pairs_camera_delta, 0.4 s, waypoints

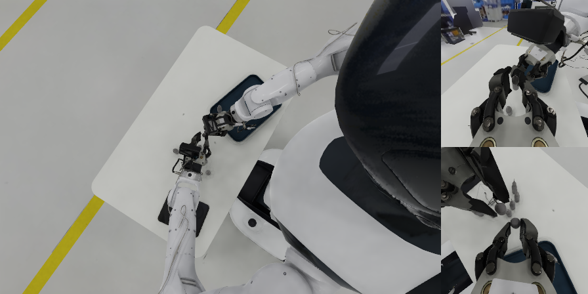R -50 -63 870, -74 39 55, -36 -92 17, 19. L -65 -44 807, 25 -93 26, 97 25 -4, 14. Camera 972, 0 -18 -98

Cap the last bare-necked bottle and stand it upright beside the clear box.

R: position x=+0 y=+0 z=+0 grip=-19 | L: position x=+4 y=-14 z=+5 rotation rx=+0.0 ry=-0.1 rz=+0.0 grip=-14
